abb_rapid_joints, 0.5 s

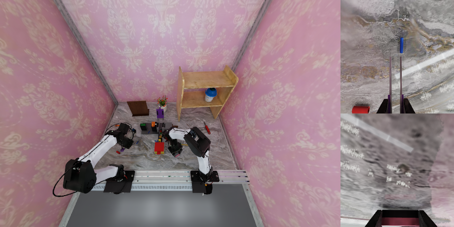R joints 47 113 68 -67 -7 16, 153 -112 17, -36 -20 -91, 49 -87 -1, 43. L joints -9 69 43 -55 0 16, 209 272 79, 15 -4 -99, -43 -90 -3, 18. Camera -111 -54 898, 62 0 -79, 0 -100 0
T_ROB_R: MoveAbsJ [46.9,112.7,68.1,-67.4,-7.0,15.9], vmax, fine, tool0;
T_ROB_R: g_MoveTo 43.1;
T_ROB_L: MoveAbsJ [-8.8,69.4,43.5,-54.9,0.2,16.3], vmax, fine, tool0;
T_ROB_L: g_MoveTo 18.4;

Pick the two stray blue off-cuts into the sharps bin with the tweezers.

T_ROB_R: g_MoveTo 37.7;
T_ROB_L: MoveAbsJ [-9.5,70.1,41.0,-49.1,2.9,16.6], vmax, fine, tool0;
T_ROB_L: g_MoveTo 16.9;
